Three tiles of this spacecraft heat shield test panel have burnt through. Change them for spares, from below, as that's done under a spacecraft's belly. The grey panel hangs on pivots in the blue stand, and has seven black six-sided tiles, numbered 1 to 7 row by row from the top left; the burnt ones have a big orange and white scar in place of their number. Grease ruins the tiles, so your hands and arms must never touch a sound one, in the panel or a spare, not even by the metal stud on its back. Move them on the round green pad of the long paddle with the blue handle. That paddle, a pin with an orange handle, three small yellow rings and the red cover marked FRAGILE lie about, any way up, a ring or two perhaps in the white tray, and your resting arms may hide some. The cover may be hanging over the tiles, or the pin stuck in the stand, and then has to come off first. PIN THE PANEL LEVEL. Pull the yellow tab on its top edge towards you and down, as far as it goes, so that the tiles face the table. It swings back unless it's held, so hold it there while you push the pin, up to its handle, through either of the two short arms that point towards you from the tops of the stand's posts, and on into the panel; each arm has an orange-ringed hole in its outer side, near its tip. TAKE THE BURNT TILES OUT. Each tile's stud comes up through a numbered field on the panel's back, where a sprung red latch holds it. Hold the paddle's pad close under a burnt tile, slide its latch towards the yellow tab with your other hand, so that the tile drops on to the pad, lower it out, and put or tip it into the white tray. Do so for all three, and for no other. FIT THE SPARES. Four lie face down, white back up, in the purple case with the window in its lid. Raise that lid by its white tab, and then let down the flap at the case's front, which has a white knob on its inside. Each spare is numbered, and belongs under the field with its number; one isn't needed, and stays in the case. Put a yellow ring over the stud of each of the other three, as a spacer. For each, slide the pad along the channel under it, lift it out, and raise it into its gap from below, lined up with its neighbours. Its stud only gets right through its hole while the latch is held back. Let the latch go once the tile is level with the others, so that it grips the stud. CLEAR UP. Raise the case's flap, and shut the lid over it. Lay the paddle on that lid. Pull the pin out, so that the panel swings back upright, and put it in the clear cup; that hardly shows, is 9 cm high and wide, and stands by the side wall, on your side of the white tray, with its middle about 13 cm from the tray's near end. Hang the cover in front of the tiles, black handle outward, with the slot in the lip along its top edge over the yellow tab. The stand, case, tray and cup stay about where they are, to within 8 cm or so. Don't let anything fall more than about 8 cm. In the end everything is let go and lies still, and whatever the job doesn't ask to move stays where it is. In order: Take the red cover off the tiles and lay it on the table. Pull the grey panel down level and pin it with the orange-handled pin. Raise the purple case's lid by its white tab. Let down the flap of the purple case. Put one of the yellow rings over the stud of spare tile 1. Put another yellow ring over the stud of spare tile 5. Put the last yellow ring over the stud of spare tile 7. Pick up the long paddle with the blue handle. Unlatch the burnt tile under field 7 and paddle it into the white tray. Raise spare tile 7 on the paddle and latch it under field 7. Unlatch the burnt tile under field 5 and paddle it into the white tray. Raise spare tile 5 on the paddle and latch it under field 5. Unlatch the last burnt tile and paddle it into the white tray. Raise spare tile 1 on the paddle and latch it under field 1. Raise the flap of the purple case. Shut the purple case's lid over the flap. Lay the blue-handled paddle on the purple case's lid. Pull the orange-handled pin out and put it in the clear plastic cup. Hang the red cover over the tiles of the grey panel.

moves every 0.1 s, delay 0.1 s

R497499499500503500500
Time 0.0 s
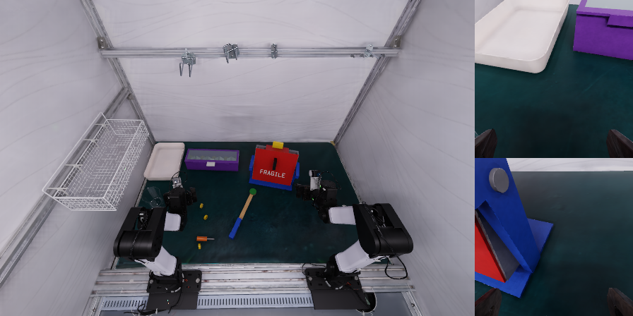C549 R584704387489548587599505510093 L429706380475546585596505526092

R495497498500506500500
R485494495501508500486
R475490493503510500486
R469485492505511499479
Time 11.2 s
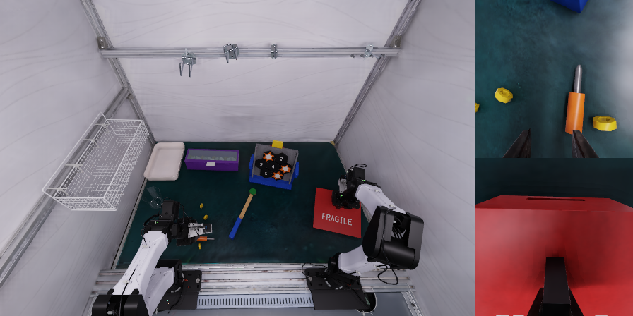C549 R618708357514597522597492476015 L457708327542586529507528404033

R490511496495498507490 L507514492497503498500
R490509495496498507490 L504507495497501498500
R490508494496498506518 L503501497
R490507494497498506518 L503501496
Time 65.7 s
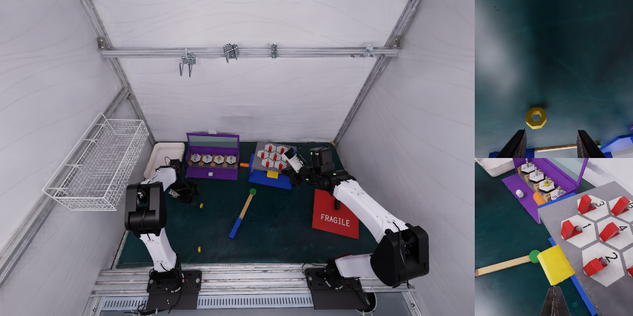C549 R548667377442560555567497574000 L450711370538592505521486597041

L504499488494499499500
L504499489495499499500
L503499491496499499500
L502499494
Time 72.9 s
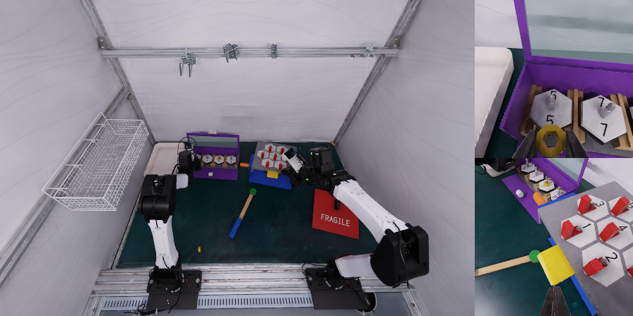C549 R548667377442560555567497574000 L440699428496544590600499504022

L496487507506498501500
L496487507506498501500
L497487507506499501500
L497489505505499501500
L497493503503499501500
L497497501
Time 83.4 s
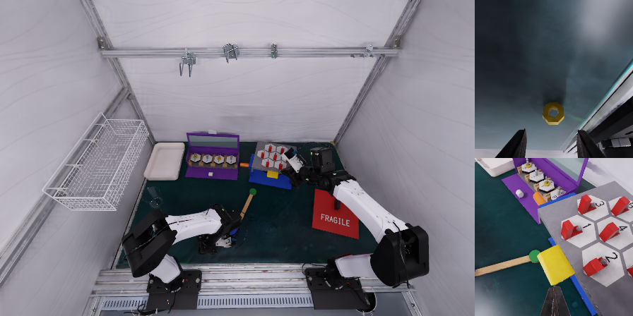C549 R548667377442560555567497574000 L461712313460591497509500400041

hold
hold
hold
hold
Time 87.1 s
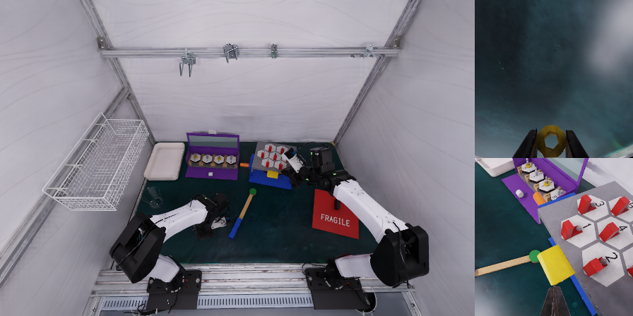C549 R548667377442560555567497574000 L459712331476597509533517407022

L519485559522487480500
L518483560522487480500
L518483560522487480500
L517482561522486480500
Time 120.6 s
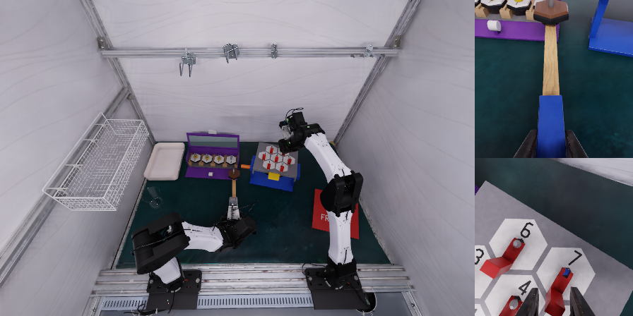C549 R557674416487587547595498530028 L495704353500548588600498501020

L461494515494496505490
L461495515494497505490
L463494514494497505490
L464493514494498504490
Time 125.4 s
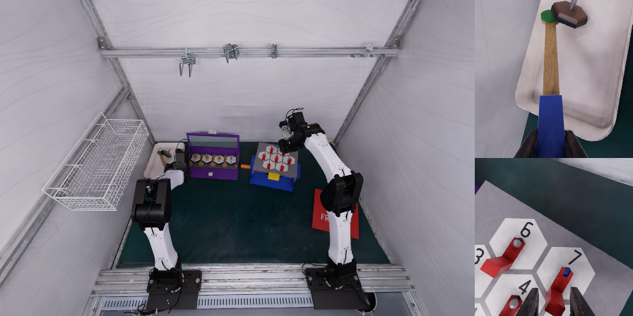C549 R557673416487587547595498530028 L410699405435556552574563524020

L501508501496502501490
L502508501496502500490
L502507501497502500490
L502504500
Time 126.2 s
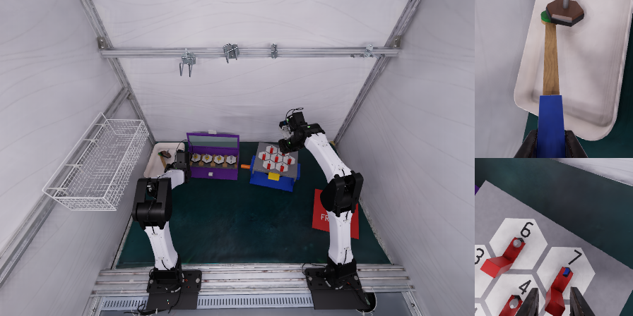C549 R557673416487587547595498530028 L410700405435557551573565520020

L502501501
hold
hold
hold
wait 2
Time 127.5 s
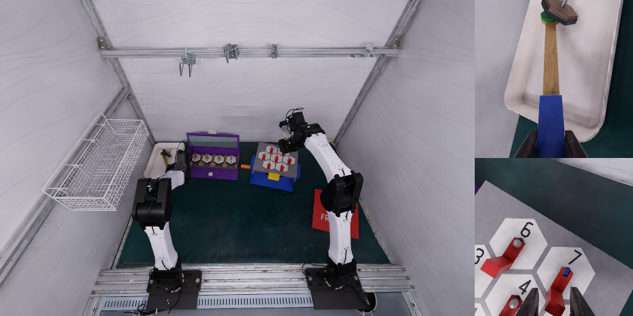C549 R557673416487587547595498530028 L412702405440559554578559523020

L502465491526496483490
L511467487524501485490
L519473483522506488490
L525480479519510490490
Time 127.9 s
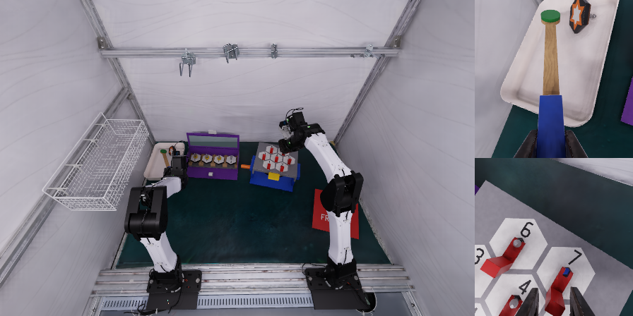C549 R557673416487587547595498530028 L415696400448556564585542532020

L527482478518511490490
L531480480519513490490
L532478481520513490490
L532479480520513490490
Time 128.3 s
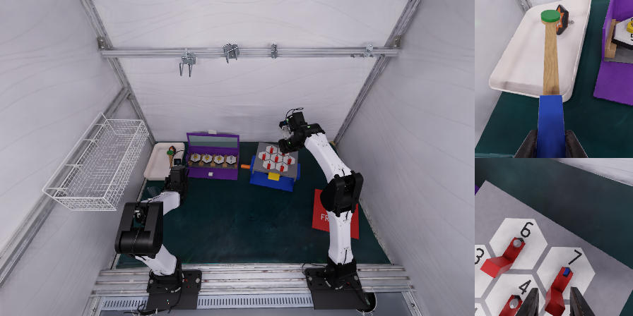C549 R557673416487587547595498530028 L423696391460552575591531526020

L531481480519513489490
L531485480518513489490
L531488479517513489490
L531494480515513489490
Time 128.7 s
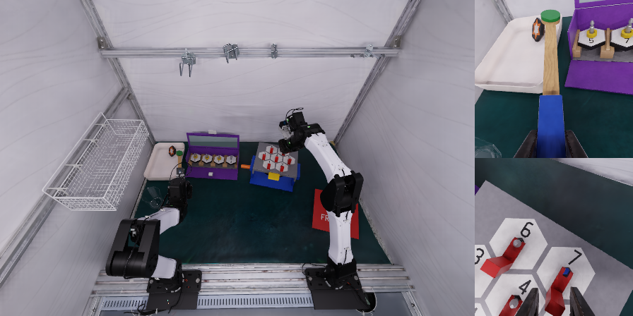C549 R557673416487587547595498530028 L432695382475545586596520517020

L530497480513513489490
L529500483511513489490
L528502484510512489490
L528505487508512489490
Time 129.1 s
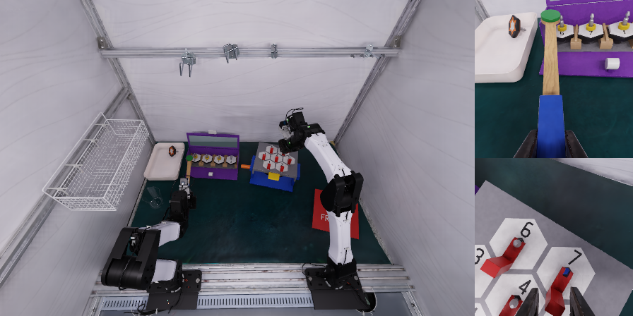C549 R557673416487587547595498530028 L440700374490542590599512506020

L527507488507512489490
L524512490504511490490
L521512491502509491490
L516504495503507493490
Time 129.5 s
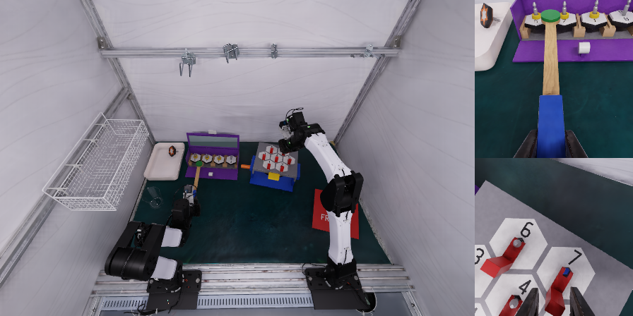C549 R557673416487587547595498530028 L448707369503543590600504495020

L510501502502504495490
L505502505501502497490
L502505506500501498490
L502502508500500498490
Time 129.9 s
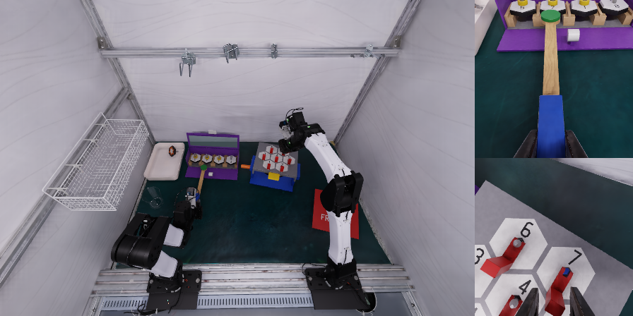C549 R557673416487587547595498530028 L450711368508546588600501491020

L501497510
L501494511503499498490
L500497511
L500497511502499498490
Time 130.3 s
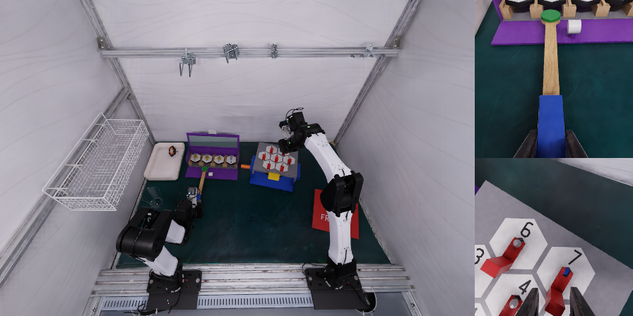C549 R557673416487587547595498530028 L451714370508549587600501490020

L500496509
L499493507503499498490
L499493505503499498490
L499494504502499498490
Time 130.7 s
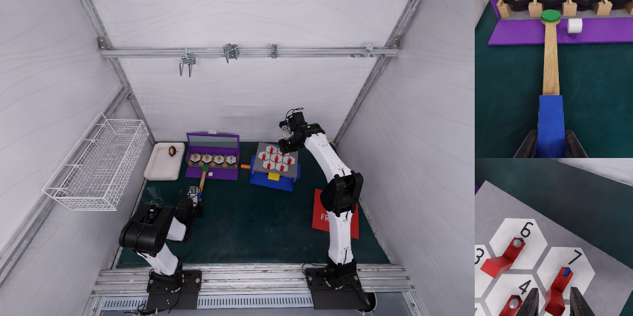C549 R557673416487587547595498530028 L451715371508549587600501490020

L500494504502499498490
L500494504
L500495503
L499496501
L500497501
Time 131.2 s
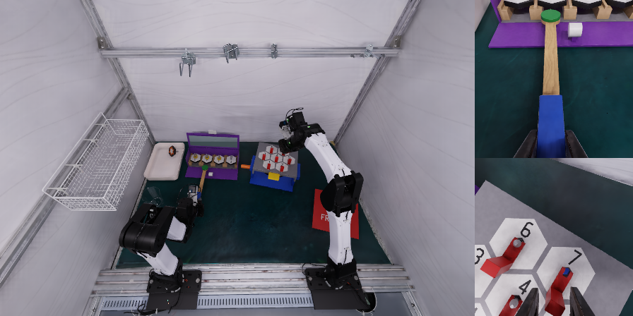C549 R557673416487587547595498530028 L451714372508549587600500491020

L500497501
L500497501
L500497501
L500497501
L500498501
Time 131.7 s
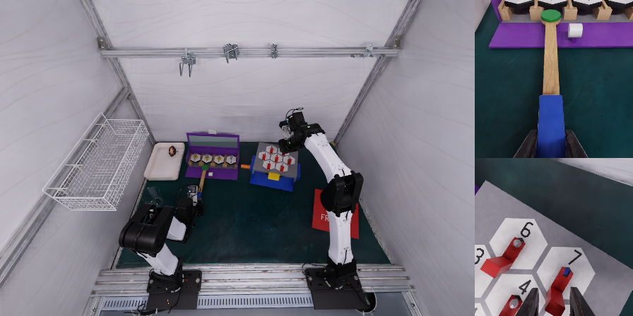C549 R557673416487587547595498530028 L451714372508548587600500491020

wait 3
L502501502
L504503503500501501490
L505504504
L503508503498501501490
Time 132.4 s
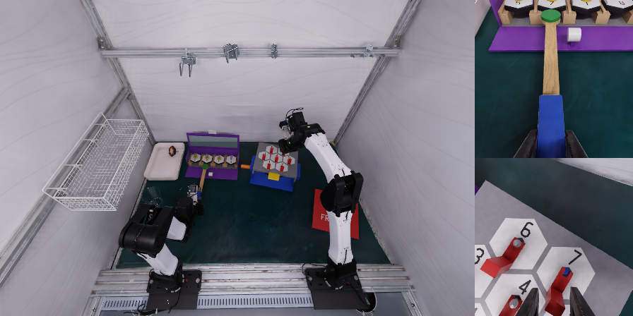C549 R557673416487587547595498530028 L451713373508547588600500491020

L502512501496501501490
L502511499496501501490
L502511498497501501490
L501511496496501501490
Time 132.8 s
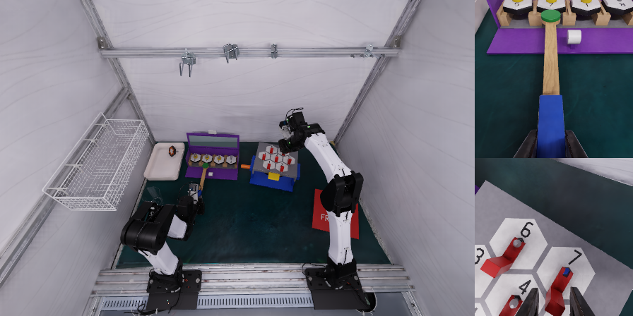C549 R557673416487587547595498530028 L452713375508547588600500491020

L501511496497501501490
L502509497497501501490
L502508497497501501490
L501507497
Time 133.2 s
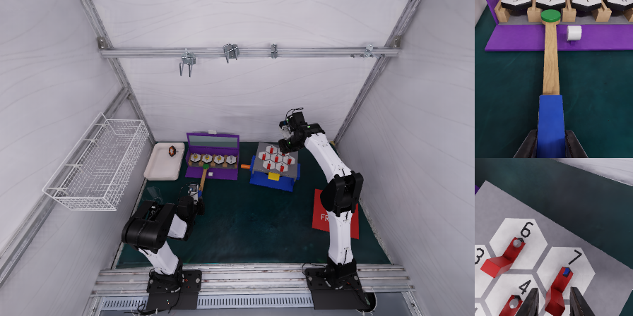C549 R557673416487587547595498530028 L452714374508548587600500491020

L501505498
L501504498
L501503498
hold
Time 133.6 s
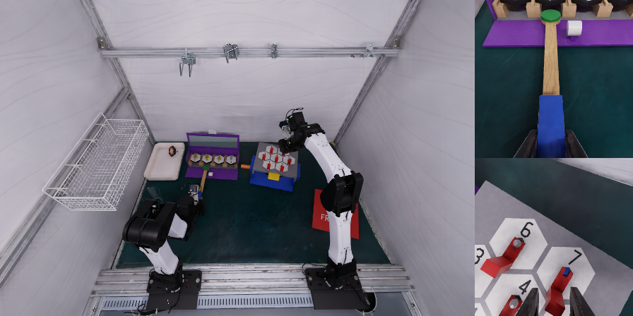C549 R557673416487587547595498530028 L452715374509550586600500490020

hold
hold
L499501499
hold
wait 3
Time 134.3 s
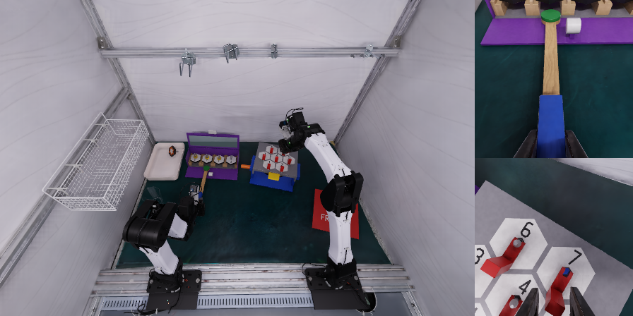C549 R557673416487587547595498530028 L452716374509550586600500490020

hold
L499500503
L498500506
L499500510
L500501512501499500490
L500501514
L500501516
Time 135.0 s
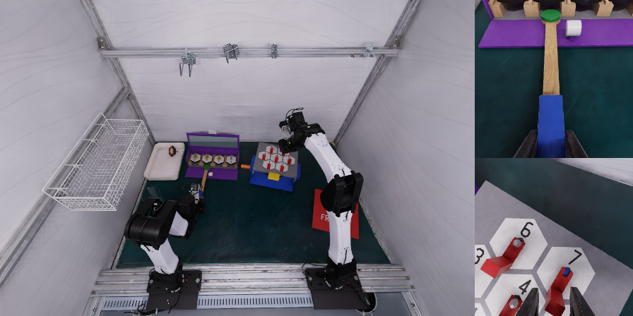C549 R557673416487587547595498530028 L452716376509550586600500490020

L500500518
L501500519502499500490
L501501519
L500502519
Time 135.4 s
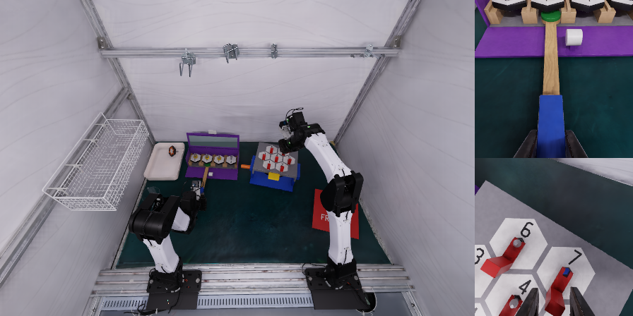C549 R557673416487587547595498530028 L453716381509550586600500490020

L499500518
L499499516
L499500510
L498501505
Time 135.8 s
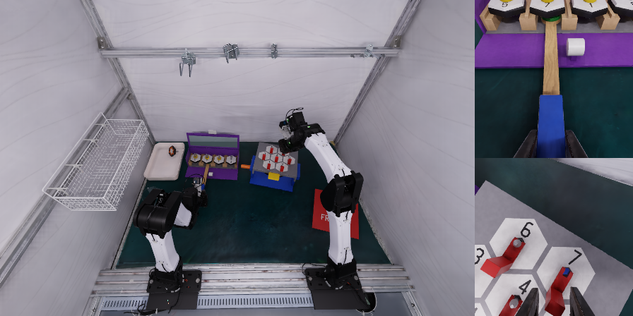C549 R557673416487587547595498530028 L454716386508548587600500490020

L498499502501499500490
L498495501502500500490
L498490502503500499490
L498485502505500499490
L498482501506499499490
L498478501507499499490
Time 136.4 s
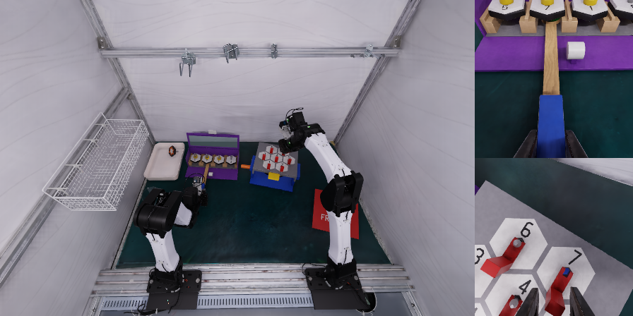C549 R557673416487587547595498530028 L454716387508548587600500491020

L498481501506499499490
L498484502505500499490
L499488501504500499490
L498489501504500499490
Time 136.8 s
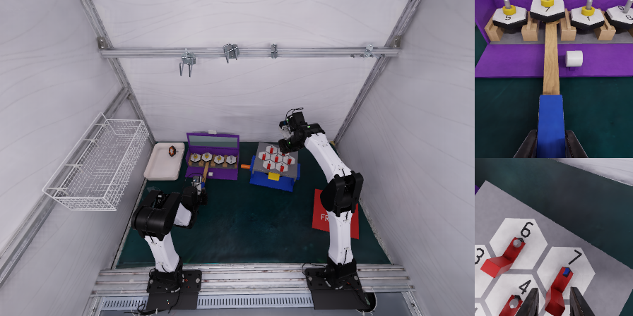C549 R557673416487587547595498530028 L454713387509546588600500491020

L498489501504499500490
L498489501504499500490
L498490502504500500490
L499492502503500499490
L499495502
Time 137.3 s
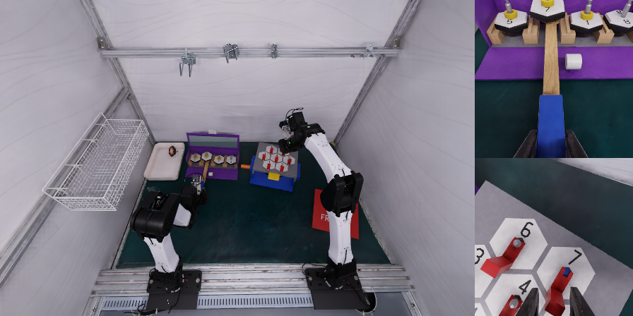C549 R557673416487587547595498530028 L454712387509545589600500491020

L499496501
L500497501
L500497501
hold
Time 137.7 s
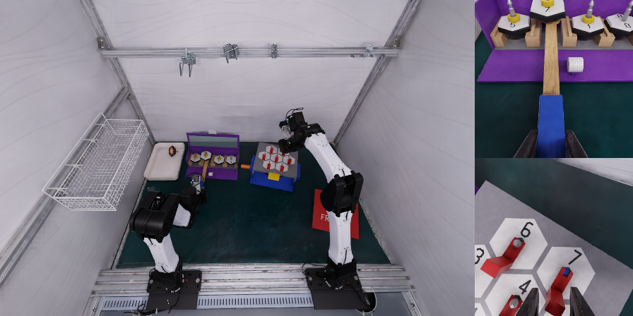C549 R557673416487587547595498530028 L453711387508543590600499491020

hold
hold
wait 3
R501501498 L500502494498500501490
R502501495499500500500 L500503488496500501490
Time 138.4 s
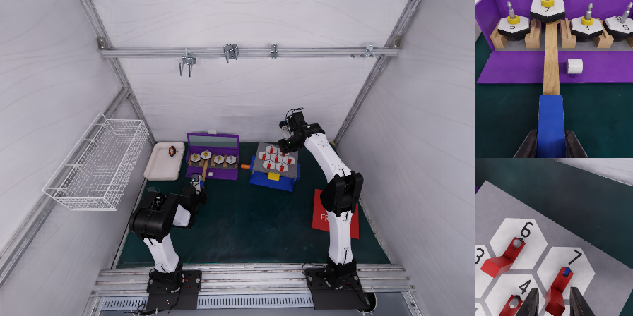C549 R557674416487588547595498530028 L453711387509543590600499491020

R503501493 L499501477494499502490
R503499494499500500500 L498502470492499502490
R502497496 L496503466491499502490
R501496499 L496505466490498502490
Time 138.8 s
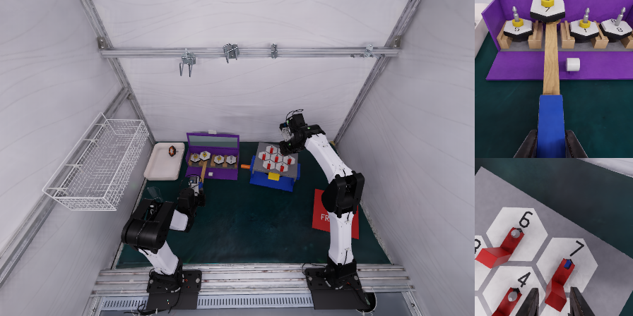C549 R558675414488589544595498530028 L452707382509543590600499491020

R502497499 L498507467490497502490
R502497499 L501507469490496502490
R502497499 L506506472491496502490
R502497499 L508505474491495502490
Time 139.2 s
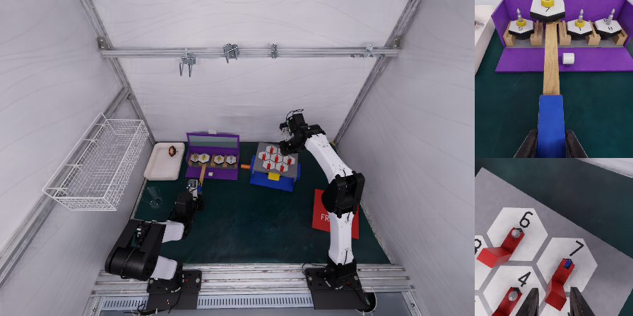C549 R558675414488589545595498530028 L453702374508544589600500491020

R502497499 L514506474492495501490
R502498500 L517507474493494501490
R501500500 L520510474493495502490
L521512475493494502490
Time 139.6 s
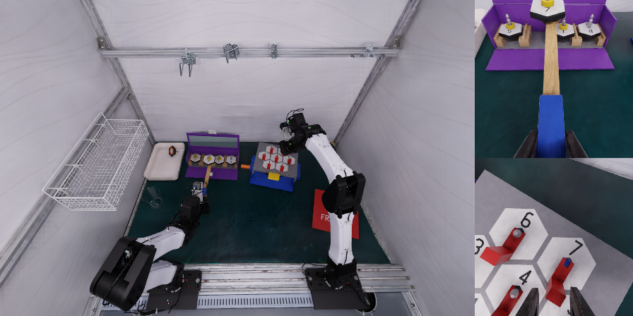C549 R558674414488588545595498530028 L462698367510544589599499489020

L521514477495494502490
L521514479496494502490
L522515480497494502490
L523517480497494502490
